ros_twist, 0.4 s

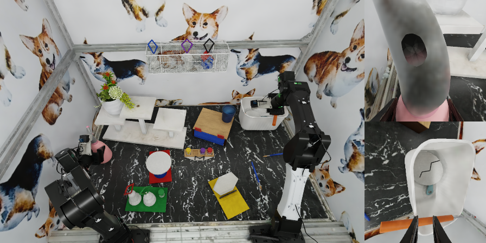R 515 -375 201, 42 0 -91, 90 -5 42, 19. L 373 477 122, 92 -9 -39, -10 -99 0, 64. Camera -129 67 884, 65 -1 -76, -3 -100 -1

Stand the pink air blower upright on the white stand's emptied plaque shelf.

right_twist: {linear: {x: -0.036, y: 0.122, z: -0.023}, angular: {x: 0.17, y: 0.18, z: 0.13}}
right_gripper: {position: 0.020}
left_twist: {linear: {x: -0.005, y: -0.104, z: 0.042}, angular: {x: -0.10, y: 0.13, z: 0.02}}
left_gripper: {position: 0.023}
